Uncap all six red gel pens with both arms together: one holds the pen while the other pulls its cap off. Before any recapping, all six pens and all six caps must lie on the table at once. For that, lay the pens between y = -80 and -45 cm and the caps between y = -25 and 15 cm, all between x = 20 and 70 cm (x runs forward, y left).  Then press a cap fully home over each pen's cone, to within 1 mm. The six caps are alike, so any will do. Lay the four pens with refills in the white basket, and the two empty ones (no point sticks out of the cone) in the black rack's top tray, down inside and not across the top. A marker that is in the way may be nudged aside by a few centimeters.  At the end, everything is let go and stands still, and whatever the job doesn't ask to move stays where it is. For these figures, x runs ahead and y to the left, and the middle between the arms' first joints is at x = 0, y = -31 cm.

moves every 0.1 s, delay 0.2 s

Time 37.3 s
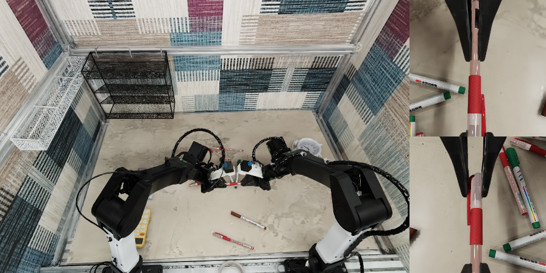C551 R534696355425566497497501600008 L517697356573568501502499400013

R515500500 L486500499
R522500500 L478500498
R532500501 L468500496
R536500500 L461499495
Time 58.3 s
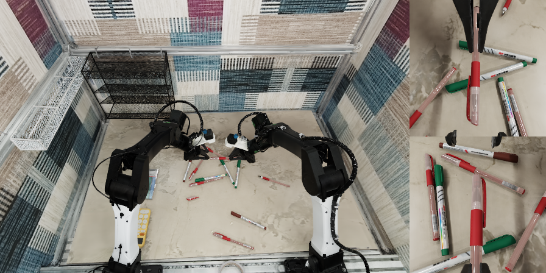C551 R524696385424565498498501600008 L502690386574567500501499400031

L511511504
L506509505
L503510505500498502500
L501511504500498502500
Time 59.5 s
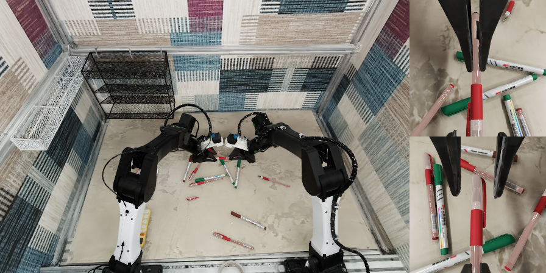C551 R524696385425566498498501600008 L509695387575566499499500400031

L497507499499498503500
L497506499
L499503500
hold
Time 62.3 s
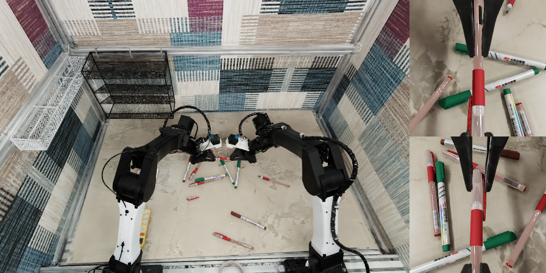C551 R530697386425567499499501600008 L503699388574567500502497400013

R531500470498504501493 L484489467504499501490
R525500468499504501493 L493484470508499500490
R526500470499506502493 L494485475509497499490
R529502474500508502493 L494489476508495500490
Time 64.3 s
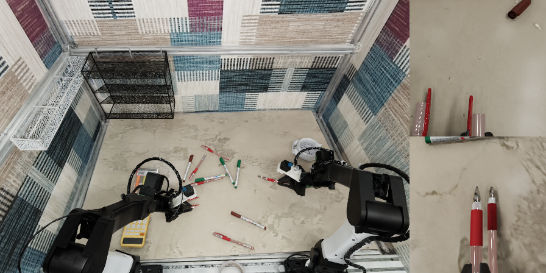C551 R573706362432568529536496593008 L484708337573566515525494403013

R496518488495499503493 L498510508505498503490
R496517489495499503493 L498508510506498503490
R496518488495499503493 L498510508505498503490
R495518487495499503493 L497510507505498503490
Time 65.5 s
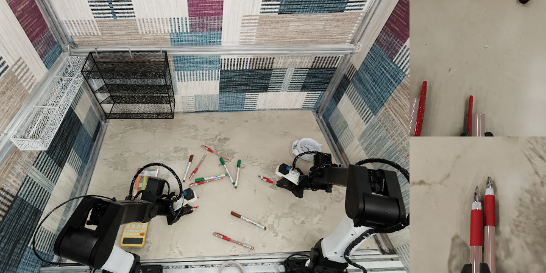C551 R574712363433568530536495593008 L484714338573566517526495404013

R497504491497499502493 L497502504503499503490
R498503494 L498501503502499502490
R499503495 L498501502
R500503496 L498501501
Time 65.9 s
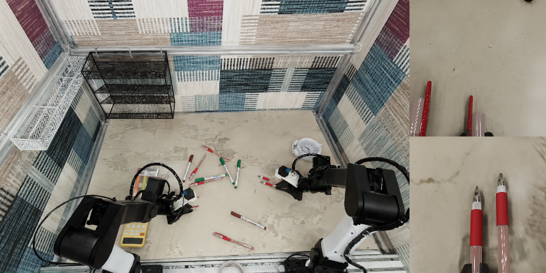C551 R572713360431567528535498594008 L483714339572567519527498404013

R501502497 L498501500
R501502498 L498501499
R501502498 L499501499
R501502499 L499501499
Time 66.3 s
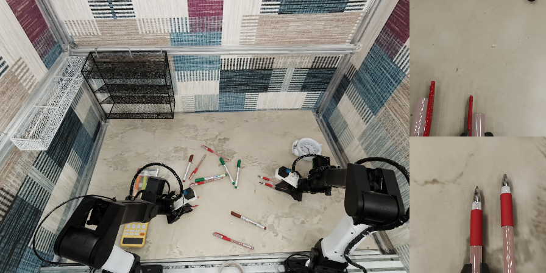C551 R572713360430566527535499594008 L483714339572567519527499404013

R502502500 L499501499
R502502500 L499501499
R501502500 L499501499
R501502500 L499501499
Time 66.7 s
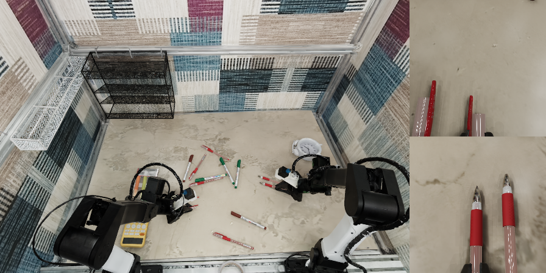C551 R572713360430566527535499594008 L483714339571567520527500404013

R501502500
R501502500
R502502500 L499501498
R501502500
hold
L500501498
hold
R501499500499500500524 L500499499499500500524
R501496500499500500524 L500497499499500500524
R501494500499500500519 L500494499499500500520
R499492498 L501492501
R499491498 L501490502
R499490499 L503486504
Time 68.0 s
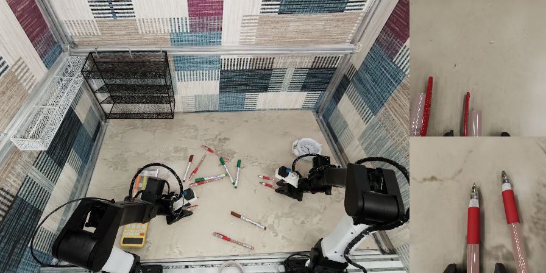C551 R573713360431568526535500594030 L482714338570569519528498404036

R498478500 L504472506503501498500
R498467500 L505457508504501497500
R496456503502499502500 L511453503505508497500
R492447509506499503500 L516459493503514497500
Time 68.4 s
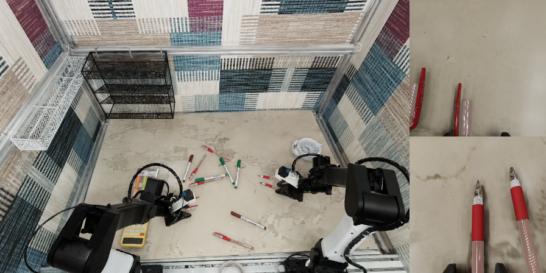C551 R573713358432570523536504593031 L481711337569570518528497404036

R479450516507496504500 L519476481500521497500
R466458518505494504500 L521486473499524497500
R467468516504494505500 L518488479500520496500
R466471518504495505500 L520488481501520495500
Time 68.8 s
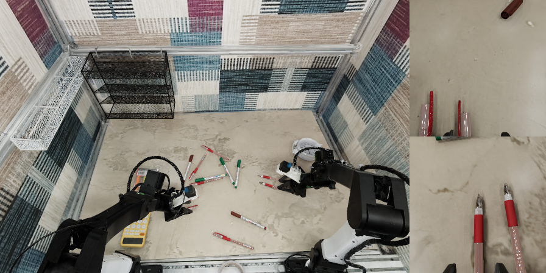C551 R570703360433571522532502595031 L484703334570571510515499401036

R465472520504495506500 L522487482501521494500
R469474520504496506500 L521486487502519493500
R465474521504495506500 L521486487501519493500
R468475520504495506500 L520486487502518493500
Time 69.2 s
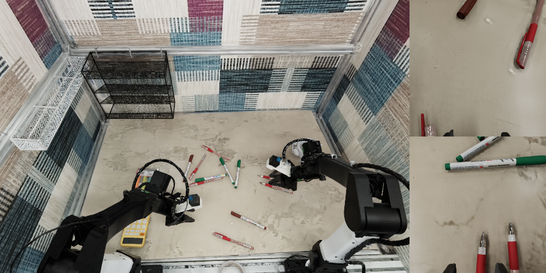C551 R560699363432571517526502597031 L488703327569572496497497400036

R467475520504495506500 L520486487501518493500
R474477516504496506500 L517486491501513493500
R478478514504497506500 L516486494501511493500
R480479513504497506500 L516487494501511493500
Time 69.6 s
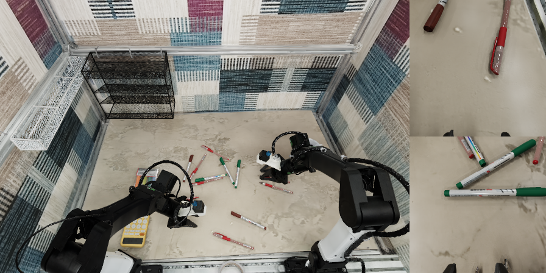C551 R553697367431571513521502598031 L491703322568572485482497402036

R478478513504497506500 L516486495501510492500
R479478512504497506500 L516487496500509492500
R481478511504497506500 L515487497500508493500
R482479511504497506500 L515487497500508493500
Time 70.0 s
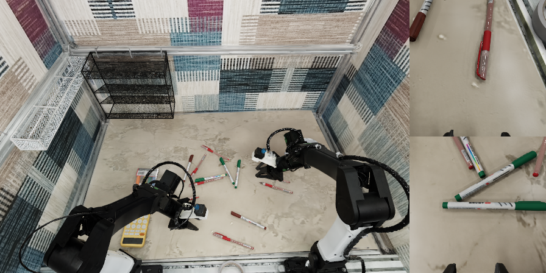C551 R549696368431571512519502598031 L492703320567572480475497403036

R482479511504497506500 L515487498501507493500
R482479511504497507500 L514487498500507493500
R483479510504497507500 L514487499500506493500
R486480509504498507500 L513487501500505493500
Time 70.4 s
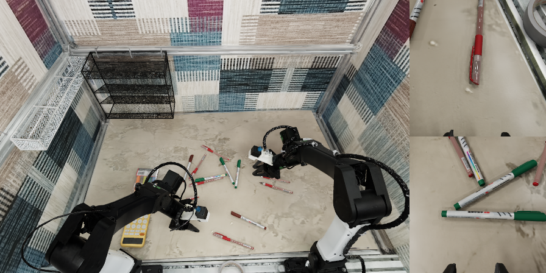C551 R546695369431572510517503598031 L494702318566572477469497405036

R488481507504498507500 L513487502500504492500
R489481507504498507500 L512488502500503493500
R489481507505498507500 L512488502500502493500
R489481507505498507500 L512488503500502493500
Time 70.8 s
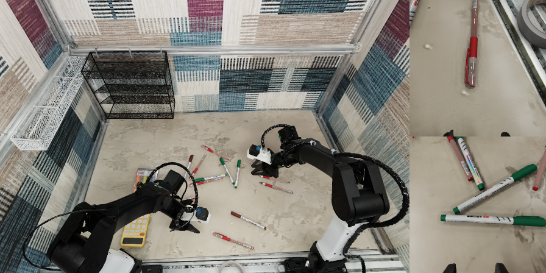C551 R546695370431572509517503599031 L494702318565572475467497406036

R490483506504498506500 L511489503500502493500
R491485505504499506500 L507493502500501495500
R494489503503499504500 L504496500
R497493501502500503500 L502499500
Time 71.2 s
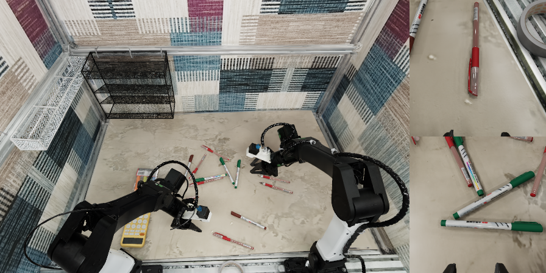C551 R544692371429569510516502599031 L496700318568568474466498406036

R499495500
R500496500
R500497500
R501498499
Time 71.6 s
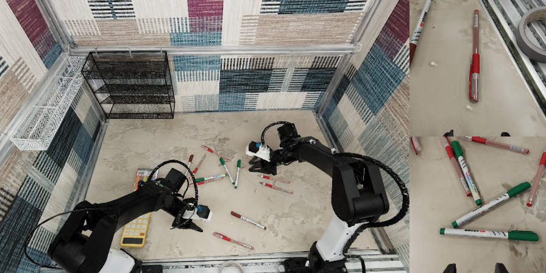C551 R543691372427567510515502599031 L497699318570567474465499406036

hold
hold
R501502499 L498501499
R501503499
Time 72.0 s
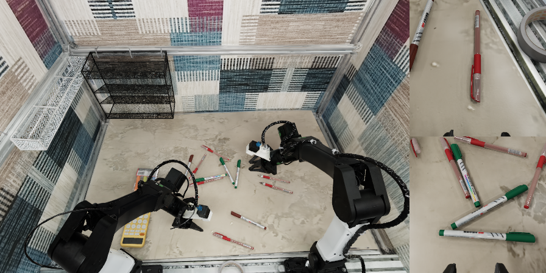C551 R543690372426567511516500599031 L497699319570567474465500406036

R501503499
R501503499
R501503499
R501503499
R501503499
R501502499
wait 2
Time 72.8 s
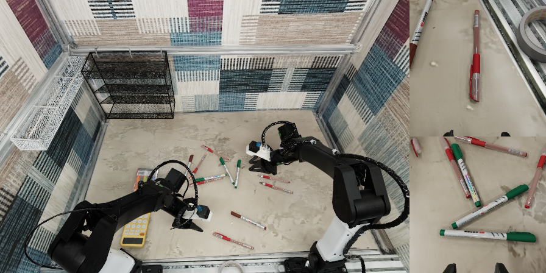C551 R543690371426567511516501599031 L497699318570567474465500406036

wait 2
L507506499
L515511496
L525518493
L531521495
L531522499
L525515504501497500500
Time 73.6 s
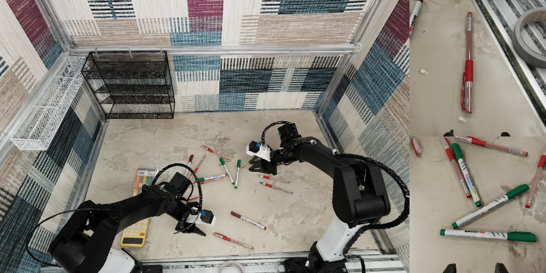C551 R543690371427567511516501599031 L502703314568567471462498407036

L520513507502497499500
L516513507502497499500
L514515505
L512514503
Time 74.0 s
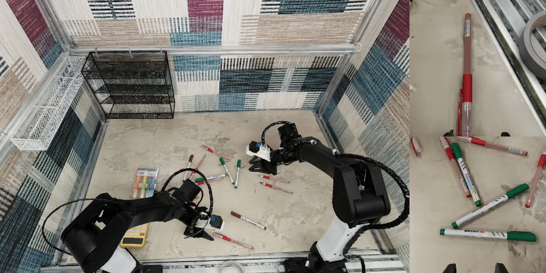C551 R543690371427567511516501599031 L508708313568568472463498407036

L510510504
L508509505
L506510504
L504512503
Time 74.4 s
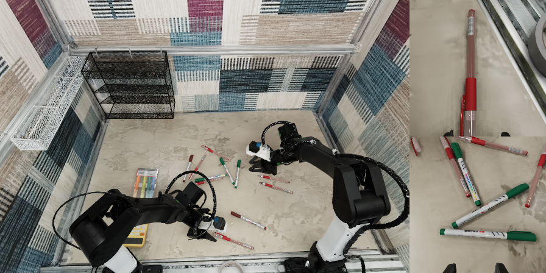C551 R543690371427567511516501599031 L509711314568568473464498407036

L504513502
L504510502
L504507503
L504504503
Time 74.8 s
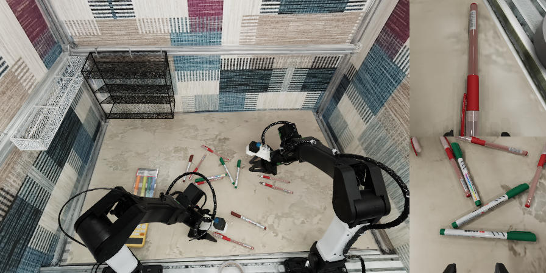C551 R543690371427567511516501599031 L509714314568568473465498407036

L504503502
L504504502
L503504502
L503503501
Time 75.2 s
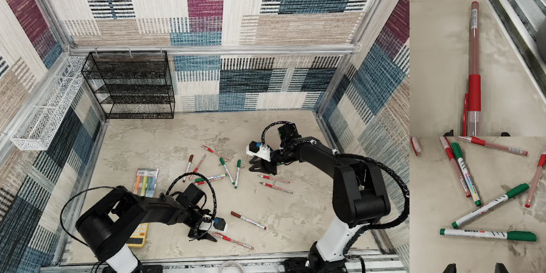C551 R543690371427567511516501599031 L510714314569568473465499406036

L502502501
L501502500
L500502500
L499502500
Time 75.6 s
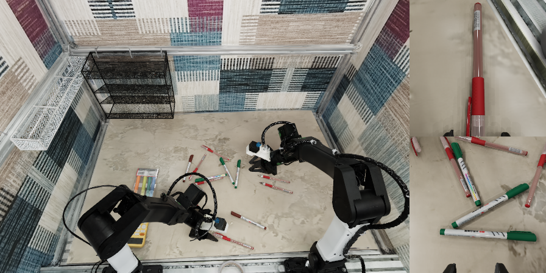C551 R543690371427567511516501599031 L511714314569567474465500407036

L499502500
L499502499
L499500499499500501465
L498499499499500501465
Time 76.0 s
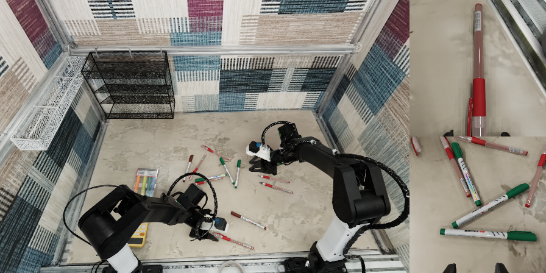C551 R543690371427567511516501599031 L511714314569567474465500406036

L498497498499500501485
L498496498499500501489
L498494498499500501488
L498493498499500501489
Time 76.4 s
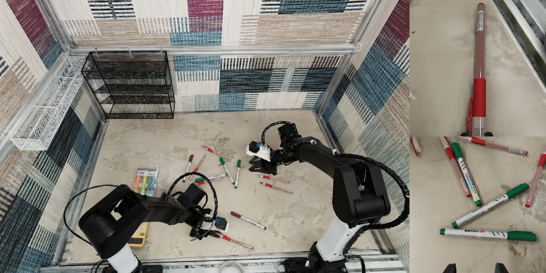C551 R543690371427567511516501599031 L511714315569567474465500406012

R496500495500498500500 L498490498
R492500490500496500500 L498487498
R488499485500495500500 L499472499
R485498483501494500500 L501457501
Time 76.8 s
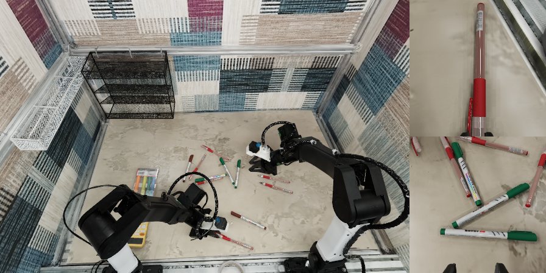C551 R543691371427567510515502599031 L510714314568568473465497406012

R489495487502495500500 L503459502502501497490
R490494490503496500500 L502464514502498496490
R491494490503496500500 L498474525500494498490
R491495490502496500500 L498477528499493498490
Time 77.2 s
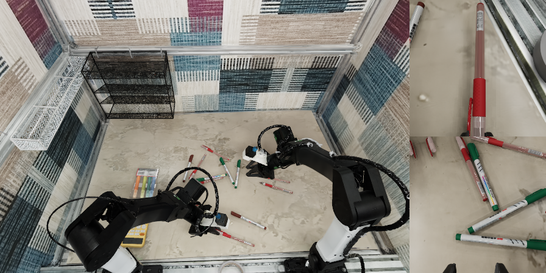C551 R539691366427568506511503599031 L511705315568569474466499406012

R490495490502496501500 L499480538500491497490
R490495491502496501500 L499486540500491498490
R490496489502495501500 L498489544500489498490
R489495489503495501500 L498488547500489497490
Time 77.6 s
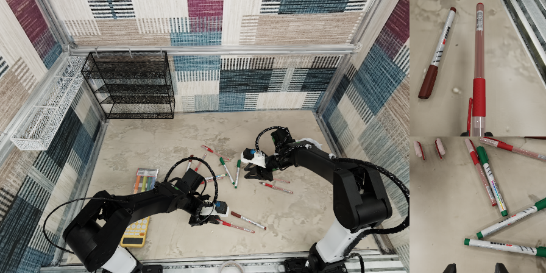C551 R537691363427568503507503600031 L510701326570569480475498403012

R489494489503495501500 L499486548501488497490
R489494490503495501500 L499487546502489497490
R491494494503496501500 L500488534502492497490
R493495495503497501500 L500488530502493497490
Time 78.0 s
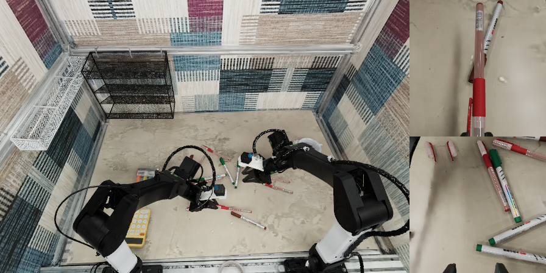C551 R534691359426568500503503600031 L509701340571569489487497401012

R494495495502497501500 L500488528502494497490
R494495495503497501500 L500488529502494497490
R493494495503497501500 L500488526503494497490
R494494495503498501500 L500488521503495497490
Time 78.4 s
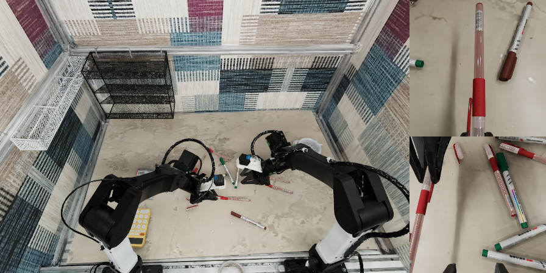C551 R533691358426568499501503600031 L509700347572569493493497400012

R495494497503498501500 L500488519503496497490
R495495498503498501500 L501488520503496496490
R495495499503498501500 L501488520504497496490
R495495499502498501500 L500488519504497496490
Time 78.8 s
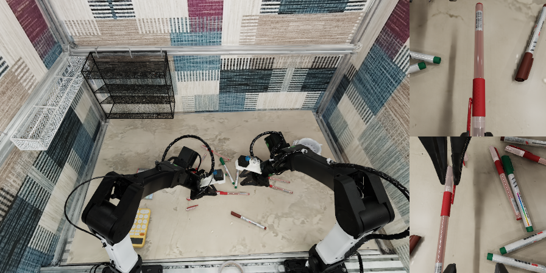C551 R532691356426568498500503600031 L508700351572570495498496400012

R495496498 L501487519504497496490
R496496499 L501487517504498496490
R496496499 L502487514504498496490
R497495500 L501487512504499496490
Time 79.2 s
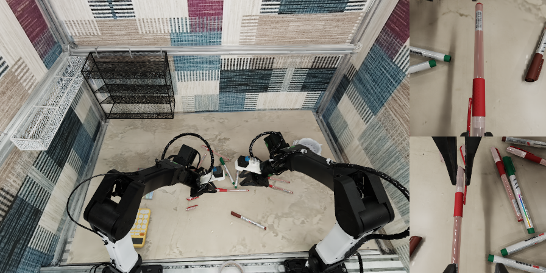C551 R532691356426568497499503600031 L508700353572569497500495400012

R497496500 L501488511504499496490
R497495500 L501488511505499497490
R497495500 L501488510505500496490
R497496500 L502488509504500497490
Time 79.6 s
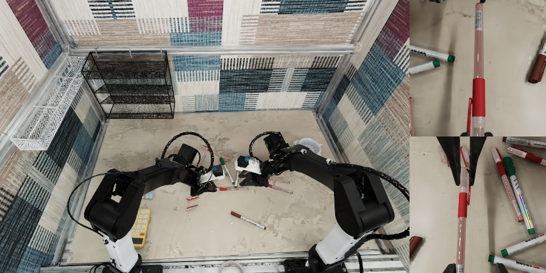C551 R532691356426568497499503600031 L508700354572569497501495400012

R498496500 L502490506503500497490
R499497501 L502492503502501498490
R499498501 L501495499
L501496498
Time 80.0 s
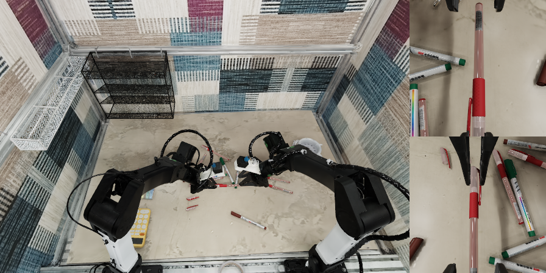C551 R531690355426567497498502600031 L508699356573568500502498400012

L501496498
L501496498
L500497499
L500497499
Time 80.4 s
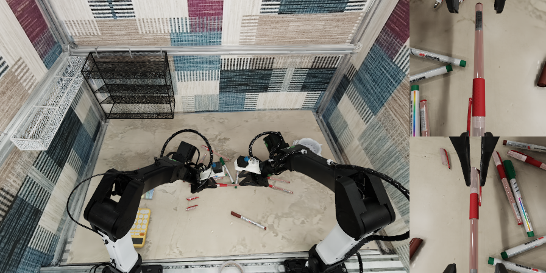C551 R531690355426567498498502600031 L508698356573568500502498400012

L500498499
hold
hold
hold
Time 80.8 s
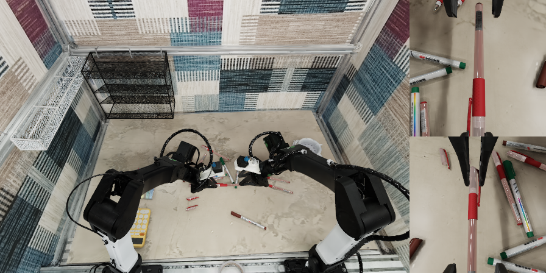C551 R531690355426567498498501600031 L508697356574567500501499400012

hold
hold
hold
R494505499
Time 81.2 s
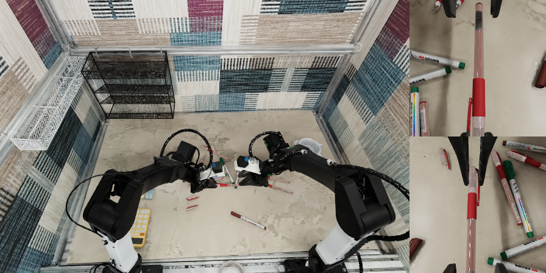C551 R531690355426567498498501600031 L508698356574567499501498400012

R490509497
R487513496
R490515496
R493514499498503499500
R496513501498503498500
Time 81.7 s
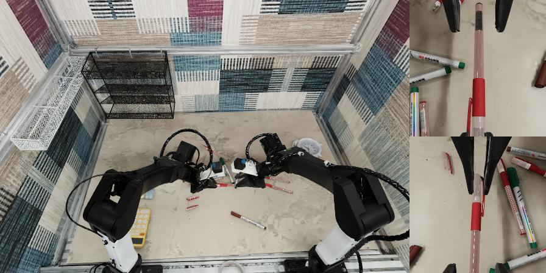C551 R527691354425566497495499600031 L508698356574567499501498400012

R498516501498504498500
R499518501498503497500
R500520501497503497500
R500519502497503497500
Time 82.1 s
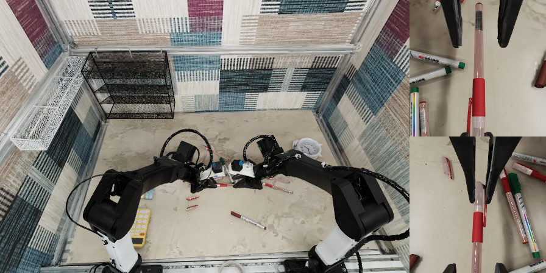C551 R525692353424565498496498600031 L508698356574567499501498400012

R501519502496503497500
R503518500496503497500
R503517500496503496500
R503515499496503496500
